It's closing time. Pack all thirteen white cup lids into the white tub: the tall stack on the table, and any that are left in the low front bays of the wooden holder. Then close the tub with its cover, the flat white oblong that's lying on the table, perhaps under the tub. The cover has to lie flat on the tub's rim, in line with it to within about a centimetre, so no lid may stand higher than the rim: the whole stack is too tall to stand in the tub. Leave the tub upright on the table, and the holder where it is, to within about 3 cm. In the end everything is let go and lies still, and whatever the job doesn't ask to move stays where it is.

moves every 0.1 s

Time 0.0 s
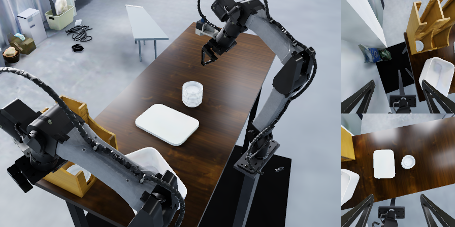C541 R536656505464588531562498578094 L422654371462587532563499578094

R495506489499501500460
R491513479498503499460
R487519468496504499465
R488519466496507499485
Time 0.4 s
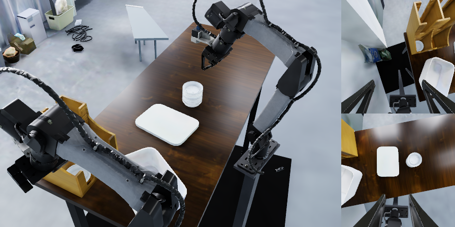C541 R532661497464590527560500580044 L422654371462587532563499578094

R489518469497510499493
R489519470497511499500
R489520470497512499500
R489520471497512499500
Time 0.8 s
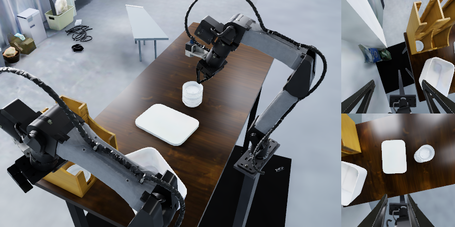C541 R527668485468592524563502578040 L422654371462587532563499578094

R489519471498513500500
R489519471498513500500
R489519471498513500500
R489519472497513500500
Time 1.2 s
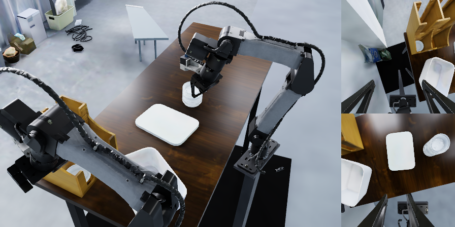C541 R523674473471593522567504574040 L422654371462587532563499578094

R488520472497513499500
R487523472497513498500
R487524471497512498500
R487524471498512498500
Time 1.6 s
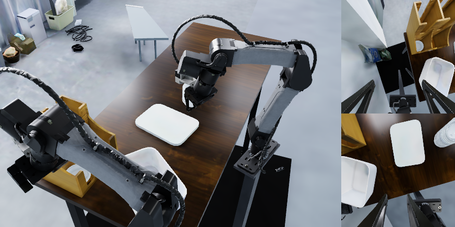C541 R518681462474595519572506570040 L422654371462587532563499578094

R487523471498512498500
R486523471498511498500
R487524471498511498500
R487524471498511498500
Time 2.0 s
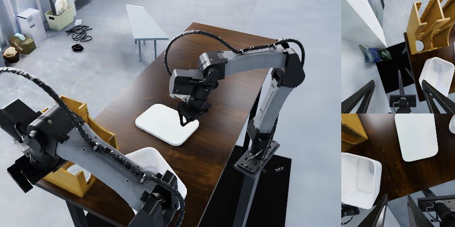C541 R513688450477596517576507565040 L422654371462587532563499578094

R487524471498511498500
R487524470498510498500
R487523470498510498500
R487522469497510498500
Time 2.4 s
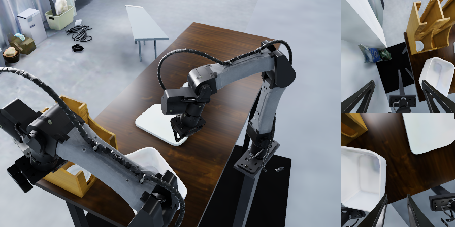C541 R509696439480597515580507559040 L422654371462587532563499578094

R486520470497509499500
R486515472497508500500
R488510476497507500500
R490507480497506500500
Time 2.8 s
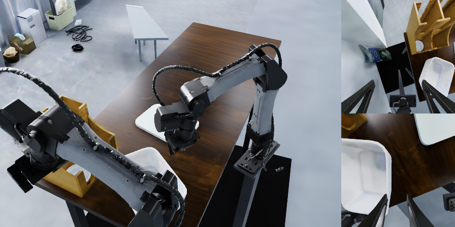C541 R505702431482597514584508554040 L422654371462587532563499578094

R493506484498505499500
R495506486498504499500
R497506488499503498500
R498505490499503498500
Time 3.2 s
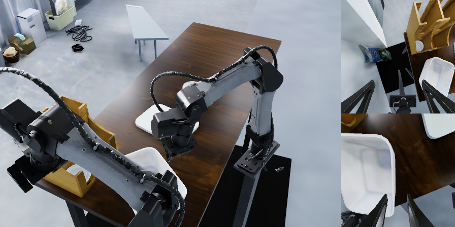C541 R503704426482598512585509551040 L422654371462587532563499578094

R498504491499502498500
R498504491
R498504491500502498500
R499503492
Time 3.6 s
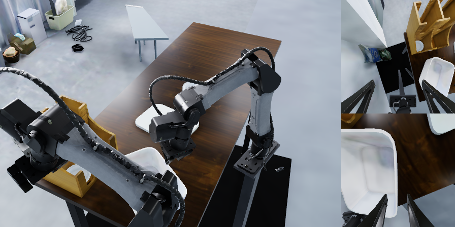C541 R501706424482598511586510550040 L422654371462587532563499578094

R500502495
R501500498
R502500499
R502500499
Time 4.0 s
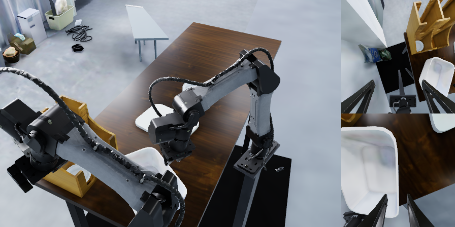C541 R501706423482598511586510549040 L422654371462587532563499578094

R502500499
R502500499
R502500499
R503501500
R503501500
R504501500
R504500500
R504500500
R504501501
R504501501
R504501501
R504501501
R504501501
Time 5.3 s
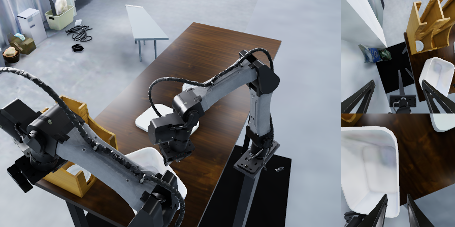C541 R501706423482598511586510549040 L422654371462587532563499578094

R503500501
R503500501
R503500501
R503500501
